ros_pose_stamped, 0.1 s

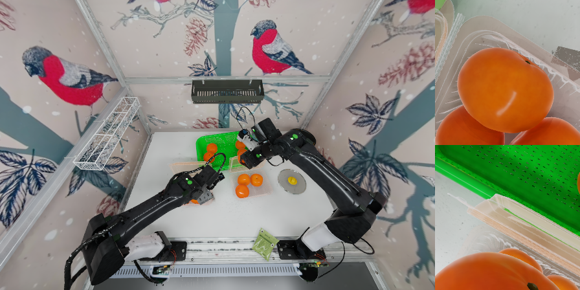R 319 -74 265, 36 34 -87, 64 -77 -4, 69. L 237 135 135, 43 -1 -90, -79 -48 -37, 74. Camera -50 58 804, 64 0 -77, -1 -100 -1
right_pose: {position: {x: 0.3186, y: -0.0735, z: 0.2653}, orientation: {x: -0.911, y: -0.324, z: -0.234, w: 0.104}}
right_gripper: {position: 0.0691}
left_pose: {position: {x: 0.2368, y: 0.1352, z: 0.1348}, orientation: {x: -0.840, y: 0.496, z: -0.191, w: 0.109}}
left_gripper: {position: 0.0745}

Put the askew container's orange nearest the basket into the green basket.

right_pose: {position: {x: 0.3569, y: -0.0505, z: 0.2917}, orientation: {x: -0.895, y: -0.351, z: -0.264, w: 0.079}}
right_gripper: {position: 0.0627}
left_pose: {position: {x: 0.2370, y: 0.1350, z: 0.1350}, orientation: {x: -0.840, y: 0.496, z: -0.192, w: 0.108}}
left_gripper: {position: 0.0739}
